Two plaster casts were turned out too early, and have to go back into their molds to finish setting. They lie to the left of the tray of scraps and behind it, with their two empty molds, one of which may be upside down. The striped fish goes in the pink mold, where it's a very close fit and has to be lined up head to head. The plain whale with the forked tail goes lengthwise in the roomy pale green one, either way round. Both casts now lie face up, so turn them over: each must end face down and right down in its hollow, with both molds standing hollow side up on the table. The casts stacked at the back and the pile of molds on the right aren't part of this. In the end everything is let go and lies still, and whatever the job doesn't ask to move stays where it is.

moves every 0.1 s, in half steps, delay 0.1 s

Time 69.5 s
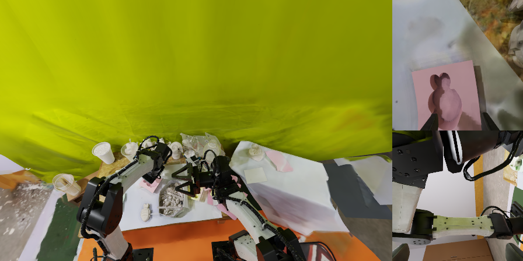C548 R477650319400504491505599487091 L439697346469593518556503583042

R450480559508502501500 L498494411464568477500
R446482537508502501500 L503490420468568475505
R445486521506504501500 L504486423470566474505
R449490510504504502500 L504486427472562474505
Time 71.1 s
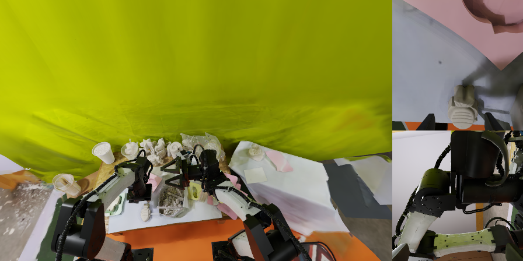C548 R467649324401504490505599489091 L436702317497599487599504512048

R487492514 L506480481497504492500
R488494512 L506480481497502492500
R489494510 L505480483497502492500
R489494510 L505480483497502492500
R489494510 L505480483497502492500
R489494510 L505480483497502492500
R489494510 L505480483500502491500
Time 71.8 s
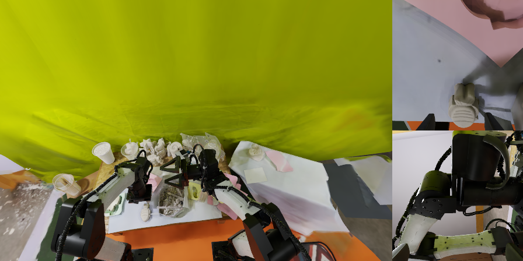C548 R466649325401504490505599489091 L436701316498599486599504510048

R491494509 L506482487499500493500
R496496505 L505486489501500494500
L505488489
L505488489
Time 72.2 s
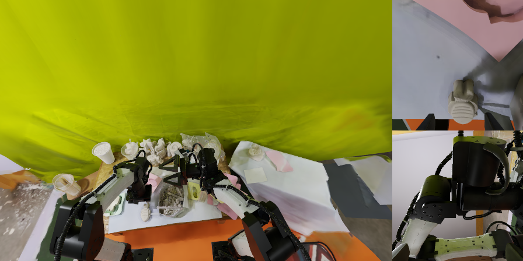C548 R465648326400504491505599490091 L436701316499599486599503510048

L505488489
L505488489
L503488488
L502490490
L501494492
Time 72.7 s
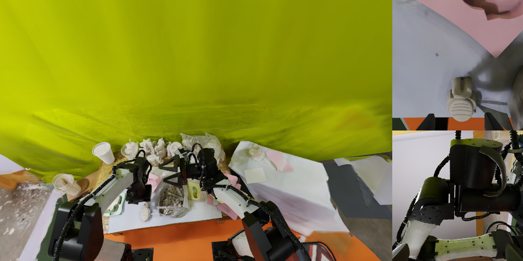C548 R465648326400504491505599490091 L437699315500599486599501510048

L501498494
L500498496
L500498496
L500498496
L500498496
hold
L504516506501500498500
L506534516503500497500
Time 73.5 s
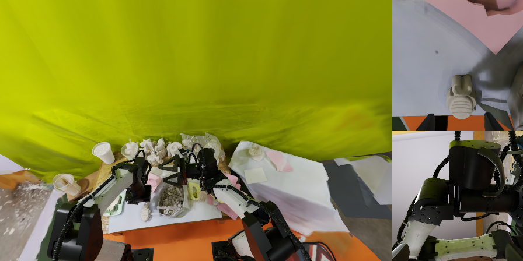C548 R465648326400504491505599490091 L437699315501599486599501510048

L507548518504502495500
L509554524506502496500
L506544525508500497500
L506540525508500497500
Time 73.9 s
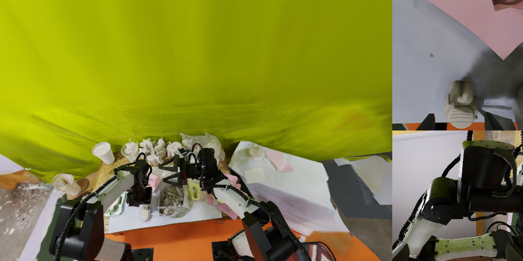C548 R465648326400504491505599490091 L437704314502599484600500510048

L506536525508500497500
L505534522505500498500
L504532519
L504532519
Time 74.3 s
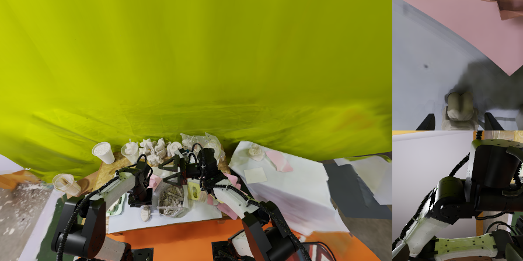C548 R465648326400504491505599490091 L437708314502599486599499510048

L504528519
L503520512
L503512508502500501500
L503508503
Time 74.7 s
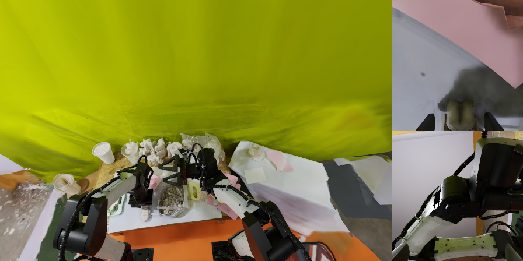C548 R465648326400504491505599490091 L437710314502599486599499510048

L502506505
L501508507
L503506508
L503506508
L503506508
L503506508
L503506508
L503506508
L500506509
L500506509
L501506507
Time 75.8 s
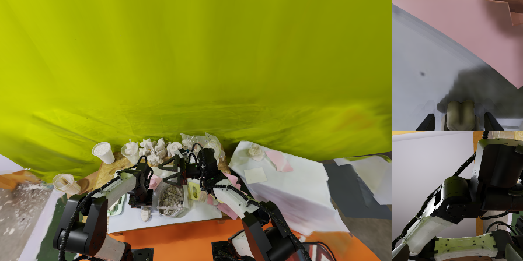C548 R465648326400504491505599490091 L437710314502599486599499510048

L500506504
L500506504
L500504504
L499504506
L499504506
L499504506
L499504506
L499504506
L500504504
L500504504
L500504504
L500504504
L500504504
L500504504
L498504504
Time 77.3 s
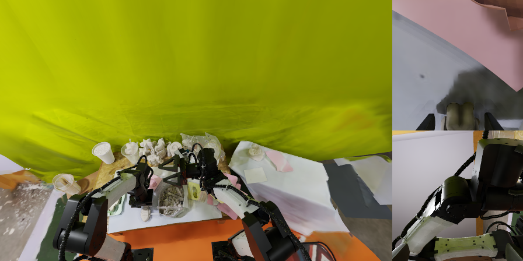C548 R465648326400504491505599490091 L437710315502599486599499510048

hold
hold
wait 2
L499500502502500501494
L500500500502500501494
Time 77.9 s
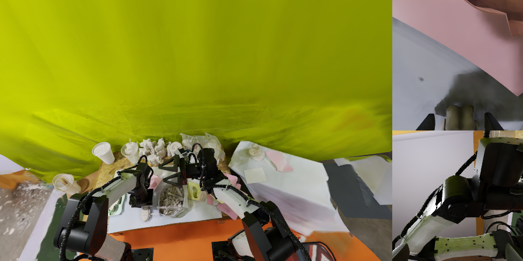C548 R465648326400504491505599490091 L437711315502599486599499510048

L500500500500500500488
L500500500500498500488
L499500497500498500488
L501500498500500500488
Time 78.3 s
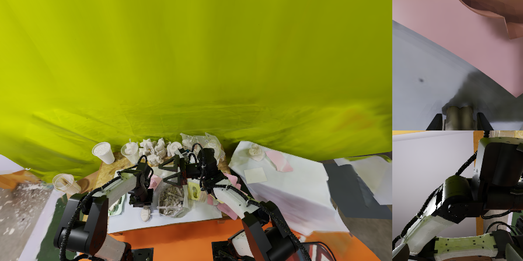C548 R465648326400504491505599490091 L437711315503599487599499510032

L499500497500500500488
L499500497499500502488
L498500499499500502488
L499500497500500500494
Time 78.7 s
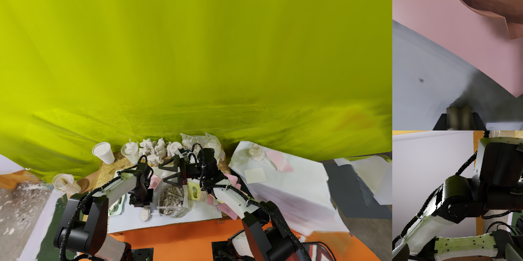C548 R465648326400504491505599490091 L437711315503599487599499510024

L499500497500500500494
L501480498500500500494
L501460498500500500504
L501426498502496496500
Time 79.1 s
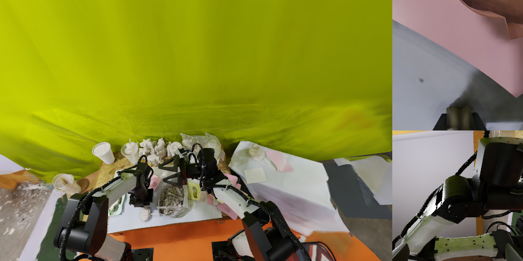C548 R465648326400504491505599490091 L437711315503599487599499510024

L502396501506494492500
L507386499515486476500
L512394492518478460500
L517406486519472447500
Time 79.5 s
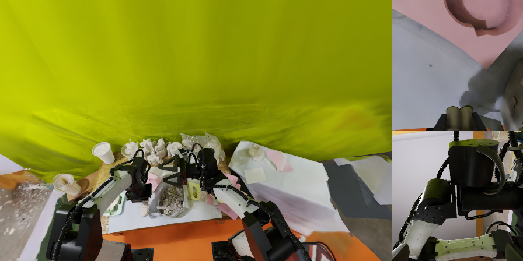C548 R465648326400504491505599490091 L438699318508600494599493514024

L526410490522472440500
L536410494528474436500
L540412494529474434500
L543414493530476432500
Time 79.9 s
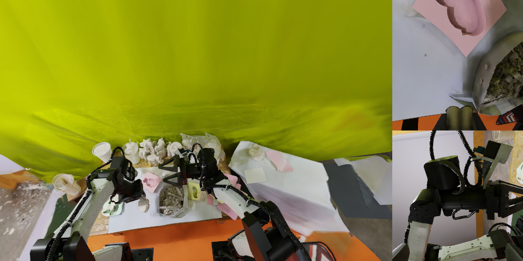C548 R465648326400504491505599490091 L438687319532594512590466528024

L544414495531474431500
L544410500534474430500
L543404506538474429500
L540400513542472429500
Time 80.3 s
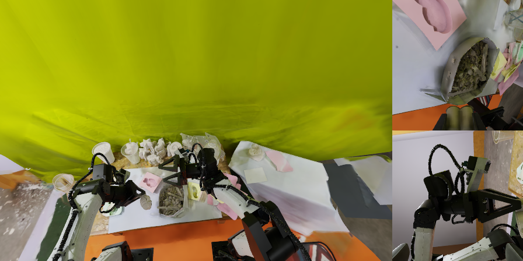C548 R465648326400504491505599490091 L441677317554579531570438536024

L538396519545472428500
L533396519545474433500
L530394522546476435500
L523400521542480444500
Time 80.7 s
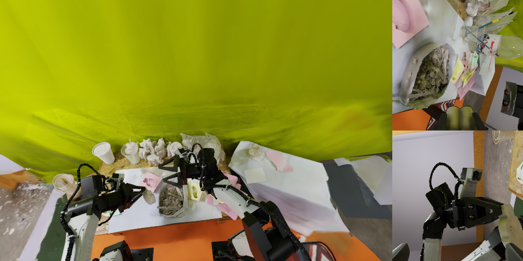C548 R465648326400504491505599490091 L444668318565554553540416535024

L520404520539484452500
L514410517536488459500
L511416514533490464500
L511422509533492471500
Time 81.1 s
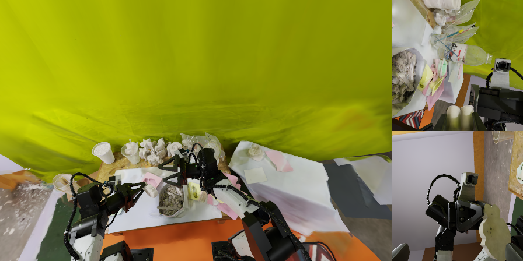C548 R465648326400504491505599490091 L446661320566532568515406529024

L511424509533494475500
L511428505530496481500
L509430504531496485500
L507436503529494489500
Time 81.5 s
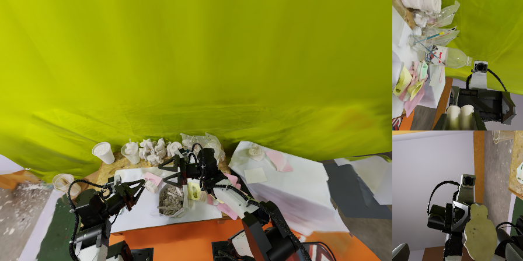C548 R465648326400504491505599490091 L447655321565517574500403523024

L505442502528494491500
L504450502524494495500
L499454502522496499500
L500458500523498503500
